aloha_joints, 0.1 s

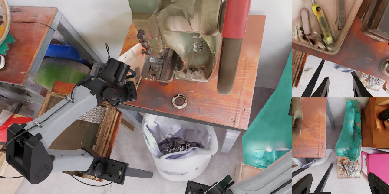R joints -41 90 110 -88 -17 -36, 276 -391 320, 46 -2 -89, -2 -100 1, 92. L joints -16 82 54 -45 -5 -37, 289 151 102, 30 0 -95, 36 -93 11, 39. Camera 43 -188 870, 29 32 -90, 25 -93 -25
[-0.285, 1.437, 0.947, -0.793, -0.085, -0.654, 0.43, -0.711, 1.576, 1.923, -1.527, -0.296, -0.635, 1.00]

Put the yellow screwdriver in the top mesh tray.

[-0.144, 1.524, 1.097, -0.888, -0.003, -0.623, 0.42, -0.711, 1.576, 1.923, -1.527, -0.296, -0.635, 1.00]
